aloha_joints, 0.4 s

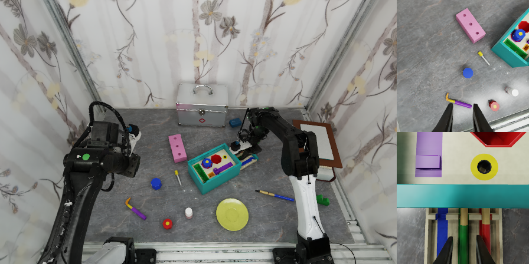R joints 11 141 120 -76 -27 -111, 415 -140 34, -24 43 -87, 87 50 1, 29. L joints -4 62 74 -71 10 12, 243 267 263, 49 -17 -85, -33 -94 0, 25. Camera -127 59 881, 63 -1 -78, -1 -100 0
[-0.067, 1.086, 1.291, -1.235, 0.169, 0.209, 0.26, 0.198, 2.458, 2.091, -1.335, -0.478, -1.933, 0.30]

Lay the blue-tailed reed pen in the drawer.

[-0.067, 1.086, 1.291, -1.235, 0.169, 0.209, 0.26, 0.144, 2.425, 2.173, -1.452, -0.478, -1.951, 0.39]
